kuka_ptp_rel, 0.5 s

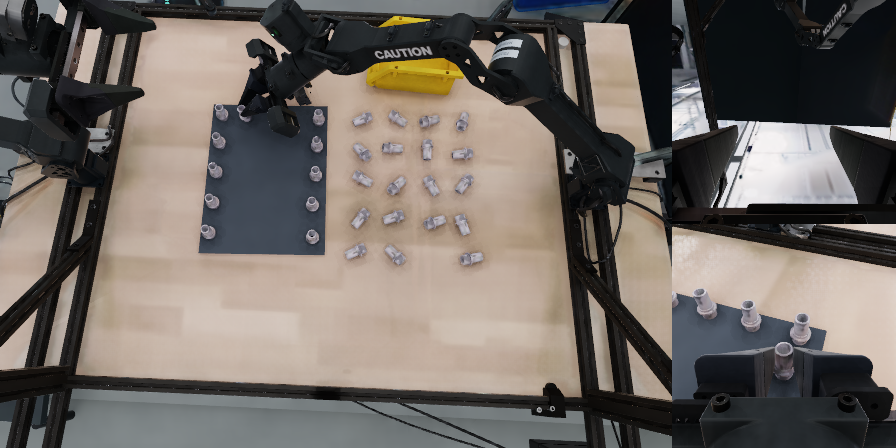R joints -19 148 116 -9 -32 156, 131 182 43, -28 78 -56, 94 34 0, 15. L joints 0 25 44 -21 0 1, 0 223 362, 0 -100 -4, 100 0 1, 80. Camera -296 -3 768, 28 0 -96, 4 -100 1

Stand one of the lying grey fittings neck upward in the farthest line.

R: PTP_REL {A1 -0.06, A2 0.70, A3 -0.15, A4 0.81, A5 -0.03, A6 -0.03}
R: GRIP(0.0)
